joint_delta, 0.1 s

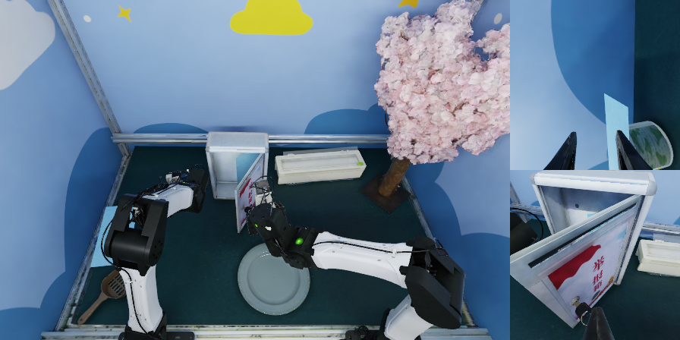R joints 59 95 62 3 39 19, 327 35 209, 88 26 -39, 28 -96 0, 0. L joints -11 113 69 -35 -78 12, 391 392 140, 25 95 -21, -5 -20 -98, 38. Camera -125 56 895, 64 -2 -76, -1 -100 1

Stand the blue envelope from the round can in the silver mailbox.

L503517498517500496506
